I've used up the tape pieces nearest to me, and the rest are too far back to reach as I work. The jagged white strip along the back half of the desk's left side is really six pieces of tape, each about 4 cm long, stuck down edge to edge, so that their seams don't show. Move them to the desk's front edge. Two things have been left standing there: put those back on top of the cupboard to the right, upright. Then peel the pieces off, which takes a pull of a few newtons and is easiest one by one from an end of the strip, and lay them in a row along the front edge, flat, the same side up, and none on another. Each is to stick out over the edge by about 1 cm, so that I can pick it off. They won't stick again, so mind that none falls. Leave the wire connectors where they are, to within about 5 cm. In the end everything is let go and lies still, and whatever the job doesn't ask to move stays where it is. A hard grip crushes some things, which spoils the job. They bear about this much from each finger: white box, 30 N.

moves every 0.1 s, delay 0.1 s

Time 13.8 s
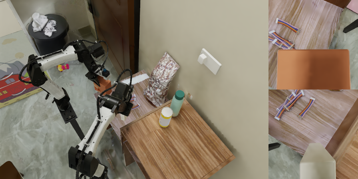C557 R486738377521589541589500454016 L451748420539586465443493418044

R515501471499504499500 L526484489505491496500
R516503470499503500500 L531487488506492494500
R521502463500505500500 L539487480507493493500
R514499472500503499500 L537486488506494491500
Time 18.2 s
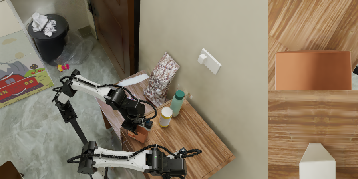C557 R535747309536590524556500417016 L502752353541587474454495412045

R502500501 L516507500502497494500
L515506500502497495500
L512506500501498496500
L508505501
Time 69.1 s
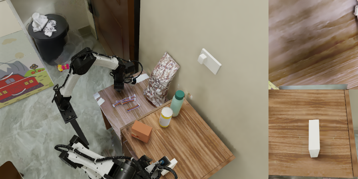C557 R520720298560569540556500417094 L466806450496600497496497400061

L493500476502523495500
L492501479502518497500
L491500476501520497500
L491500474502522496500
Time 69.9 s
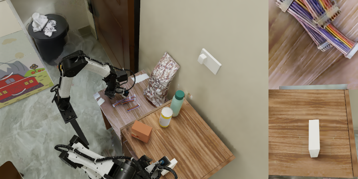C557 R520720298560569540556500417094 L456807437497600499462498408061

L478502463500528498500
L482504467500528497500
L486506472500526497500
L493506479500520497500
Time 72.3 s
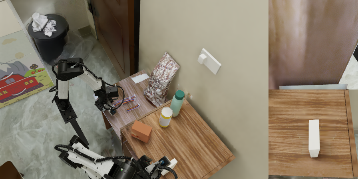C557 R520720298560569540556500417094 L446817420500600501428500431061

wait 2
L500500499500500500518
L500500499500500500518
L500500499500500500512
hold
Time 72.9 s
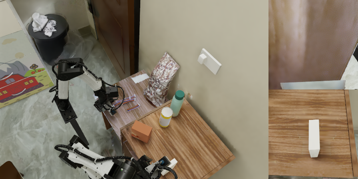C557 R520720298560569540556500417094 L446817420499600501427500431078

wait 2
L500491500
L500483501
L505474506499495497500
L510466512499491494500
L520465519498485489500
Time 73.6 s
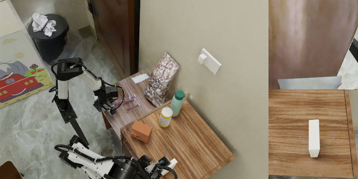C557 R520720298560569540556500417094 L445815420500600501428500431078

L525468525497480486500
L527473526497477485500
L529474527496476484500
L536474529497476481500
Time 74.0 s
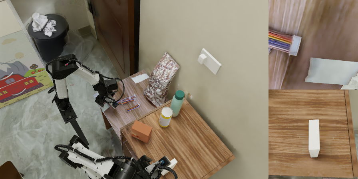C557 R520720298560569540556500417094 L449810428508600500443504418078

L542473532498475478500
L545474533499475476500
L545475533499475476500
L546477534499475476500
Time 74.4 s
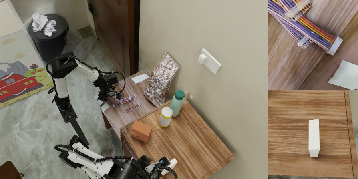C557 R520720298560569540556500417094 L455808436520598501464509407078

L546478535499475475500
L546481536499474475500
L545485537498474476500
L544488538498474477500
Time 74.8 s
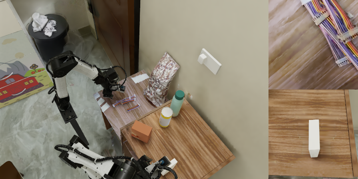C557 R520720298560569540556500417094 L463806444536593507489512401078

L544488539498474477500
L546485541499474476500
L548483543500474475500
L547482544501474475500
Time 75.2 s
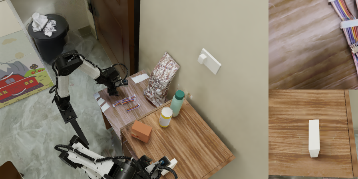C557 R520720298560569540556500417094 L470809452545588514513509401078

L546482546501473475500
L543483547502473475500
L541484548503472476500
L533482540504478480500
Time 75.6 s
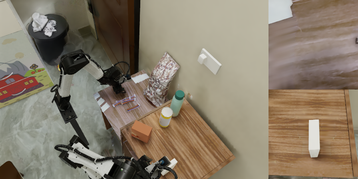C557 R520720298560569540556500417094 L478811459554582522535502406078

L530483538504484484500
L529483536505489486500
L528487536505491488500
L523489533505493490500
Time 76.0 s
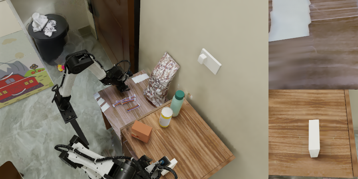C557 R520720298560569540556500417094 L483812465557578527544499410078

L520489529505494492500
L519487527505495492500
L519486526505495492500
L518487525505495492500
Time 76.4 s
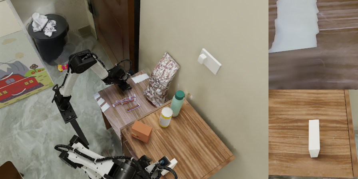C557 R520720298560569540556500417094 L486814468557577528545499411078

L517488525505495492500
L517488524505495492500
L515486522505495492500
L514484521505495492500
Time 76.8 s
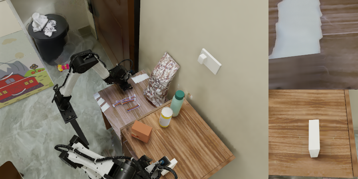C557 R520720298560569540556500417094 L487816469557577528546499411078

L513483520505496492500
L513483520505496493500
L513483520505496493500
L513483520505496493500
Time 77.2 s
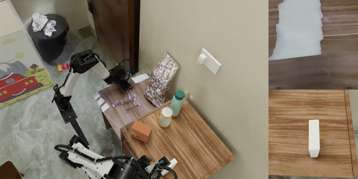C557 R520720298560569540556500417094 L488815470558576529546499411078

L510486517504496494500
L506491511503497496500
L502497505501498498500
hold
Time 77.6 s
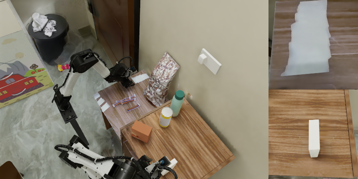C557 R520720298560569540556500417094 L490811474561572533549500413078

hold
hold
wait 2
L506503504
L511506508
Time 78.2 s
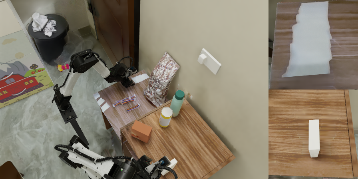C557 R520720298560569540556500417094 L491812475561572534549499413078

L514509511
L511510511
L508511508
L506511505
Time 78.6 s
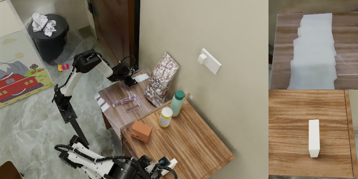C557 R520720298560569540556500417094 L496813479562570535550500413078

L502510501498501503500
L499512499498501503500
L497513497498501504500
L496513497498501504500
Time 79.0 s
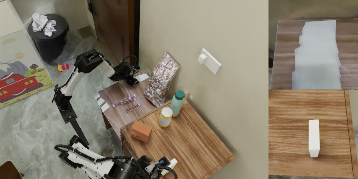C557 R520720298560569540556500417094 L498815481562570536550500413078

L496513497498501503500
L497513497499501503500
L497511497
L498508498
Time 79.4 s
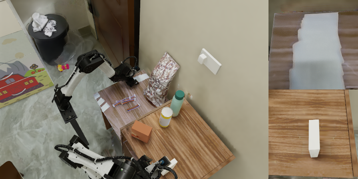C557 R520720298560569540556500417094 L498817481562570535550499413078

L497507497
L496507497
L496508496499501502500
L496507497499501502500
L496507497499501502500
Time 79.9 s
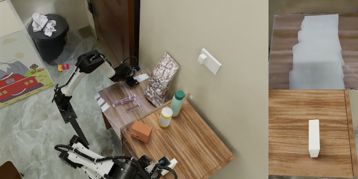C557 R520720298560569540556500417094 L498817481562570535550499413078

L496507496499501503500
L496507496499501503500
L496507496499501503500
L496507496499501503500
L496507497499501503500
L496507497499501502500
L496507497499501502500
L496507497499501502494
L496506497499501502494
L496506497499501503487
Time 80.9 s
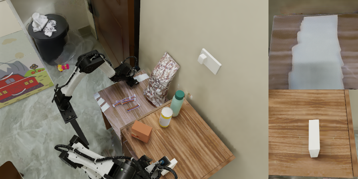C557 R520720298560569540556500417094 L498817481563570535549499413071

L495506497499500503487
L495506498499500503487
L495506498498500503487
L494507498498500503490
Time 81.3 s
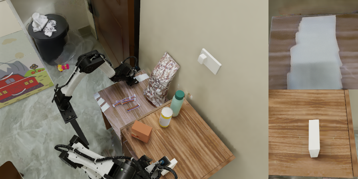C557 R520720298560569540556500417094 L499817481563570535549500413054

L494507498498499503494
L494506498498499503494
L495506498498499503494
L498498500500499500504
L501491502501499498500
L506480505502499495500
L510468508504499493500
L515456511506500489500
L521442515508500486500
L521443514508500486500
L520443514507499486500
L520444514507499486500
L520444514507499486500
L520444514507499486500
L520444514507499486500
L520445514507499486500
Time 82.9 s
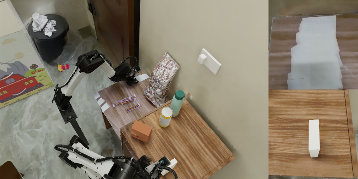C557 R520720298560569540556500417094 L499815481564569535549500413054

L520448514507500486500
L517459511506500489500
L511479505504500493500
L503497500
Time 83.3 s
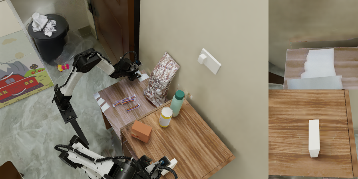C557 R520720298560569540556500417094 L504802485570559540549500413054

L499506497
L498508496
L498508496
L497508497
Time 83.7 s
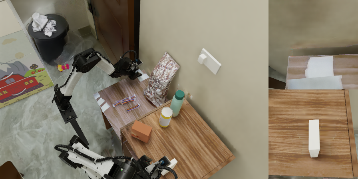C557 R520720298560569540556500417094 L504801486571558540549500413054

L497508498
L497508498
L497508498
L497508498
L497508498
L497507498
L498507498
L498506499
L499505499
L499505499
L499504499
L499504500
L494504493499504501500
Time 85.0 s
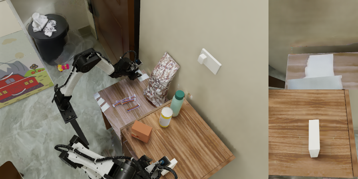C557 R520720298560569540556500417094 L504802485570558540549500413054

L490503485499508501500
L484500473500514502500
L483490465502521501500
L492477475504518497500
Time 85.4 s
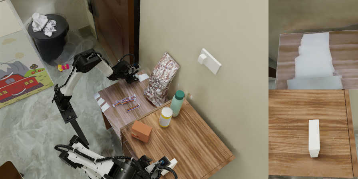C557 R520720298560569540556500417094 L496812477568566531543499410054

L496463477505520494500
L497458476506522492500
L496463477506521493500
L492468472505523495500
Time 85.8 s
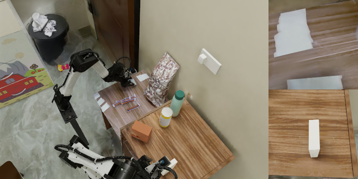C557 R520720298560569540556500417094 L491809469572567520528499404054

L490472468505524495500
L491474471504522496500
L489475468504523496500
L487477465503525497500
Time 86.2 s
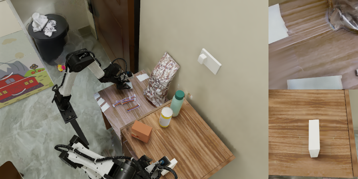C557 R520720298560569540556500417094 L487807461575566508511500401054

L485481468502522498500
L483484465502523499500
L480487462501524499500
L481488465501522500500
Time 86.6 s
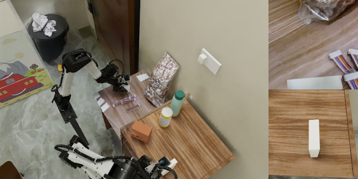C557 R520720298560569540556500417094 L481807451575566496493502400053

L480488462500523500500
L478487460500525500500
L480488463500522499500
L478489460499523500500
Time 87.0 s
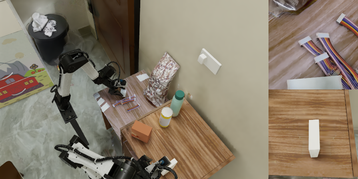C557 R520720298560569540556500417094 L475807443571568483475502403053

L476490457499525500500
L478490461498522500500
L477490456498524500500
L474491453498526501500
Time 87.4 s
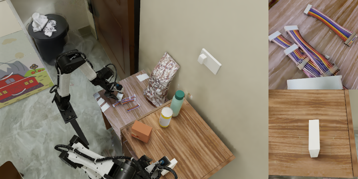C557 R520720298560569540556500417094 L469808433565570471457502410053

L477491457498523501500
L474490455497524501500
L471491454497525501500
L474491458496522501500
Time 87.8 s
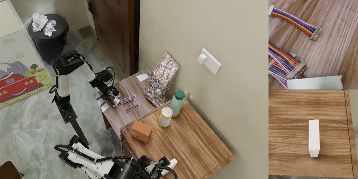C557 R520720298560569540556500417094 L464808424558572461442502418053

L472493457496523501500
L473494459496523501500
L475494462496521501500
L479499469495517501500
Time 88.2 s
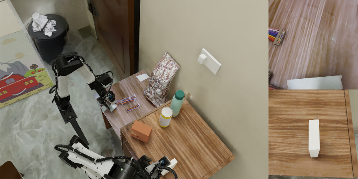C557 R520720298560569540556500417094 L458810415548573452428502431053

L484502476495512501500
L486506480494509501500
L486508480494507502500
L488507482494506501500
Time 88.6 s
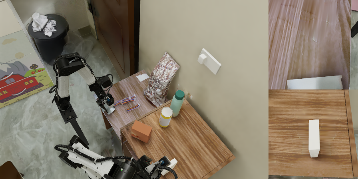C557 R520720298560569540556500417094 L455813412543574449424500436053

L493503485495506499500
L496502487495505498500
L495502486495505499500
L494502486495505499500
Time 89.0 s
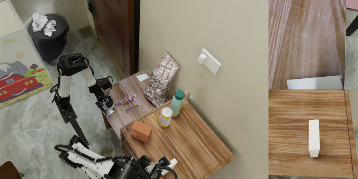C557 R520720298560569540556500417094 L454816411543574448423500437053

L494500486495505499500
L495497488495505499500
L495496488495504500500
L495496489495504500500
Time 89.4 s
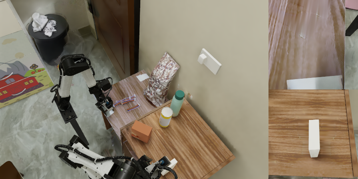C557 R520720298560569540556500417094 L454817410543574448422501437053

L495496489495504500500
L494496489495504500500
L494496490495504501500
L495497492496503501500
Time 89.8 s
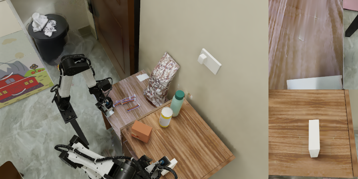C557 R520720298560569540556500417094 L454816409543572446421501439053

L495498494497502502500
L496499496498501502500
L497499498
hold
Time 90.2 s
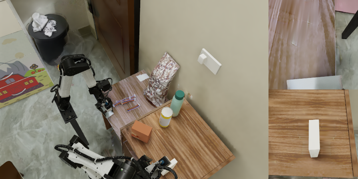C557 R520720298560569540556500417094 L453816407541571443420499440053

hold
hold
L502499502
L502499502
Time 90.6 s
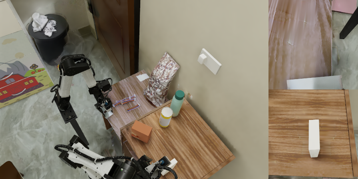C557 R520720298560569540556500417094 L453816407540571443420498440053

L502499502
L502499502
L502499502
L502499502
L502499502
L502499502
L502499502
L502499501
L502499501
L502499501
L502499501500499499524
L502499501500499499524
L502499501500500499515
L502499501
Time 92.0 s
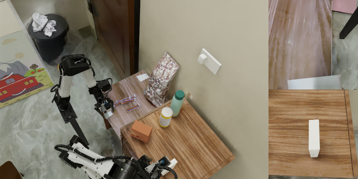C557 R520720298560569540556500417094 L453816407540571443420498440076

L502499501
L502499501
L502491501
L502482501
L507475508500494500500
L509474515499489501500
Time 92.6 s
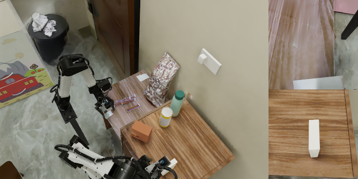C557 R520720298560569540556500417094 L455812408544571444420502440076

L513480524498481504500
L515487531497476506500
L519491535497473506500
L522493539499471506500
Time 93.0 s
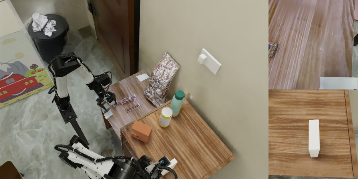C557 R520720298560569540556500417094 L460805416553570452434499425076

L526493543500469504500
L531492548502469502500
L533493550502468500500
L533494551503468500500
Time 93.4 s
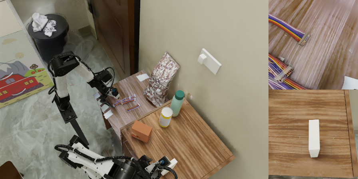C557 R520720298560569540556500417094 L466803426561571465453496412076

L532498551502467500500
L531502551502467500500
L530506553502466501500
L530508554502466501500
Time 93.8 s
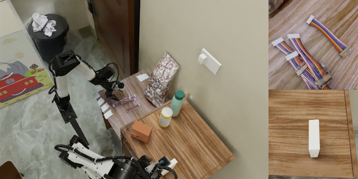C557 R520720298560569540556500417094 L475802439568572485482497402076

L530507555502466500500
L531507555503466500500
L530507554503466500500
L529507554503465500500
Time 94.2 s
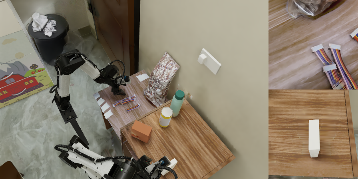C557 R520720298560569540556500417094 L482803451569573502507497400076

L528507553503465499500
L527508551503466499500
L526510550503466499500
L523512547503467500500
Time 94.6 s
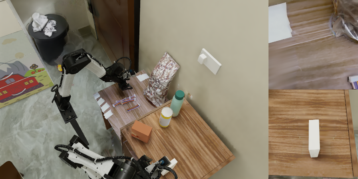C557 R520720298560569540556500417094 L491803464566572521534497406076

L514512536503474500500
L508517529502481502500
L504522524502487503500
L505524523502490503500
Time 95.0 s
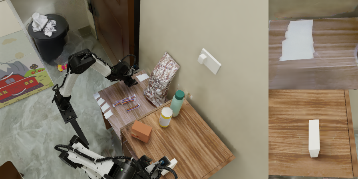C557 R520720298560569540556500417094 L497804472562571533549497413076

L503523521502491503500
L501521519502492503500
L501518519502493502500
L500517519502493502500
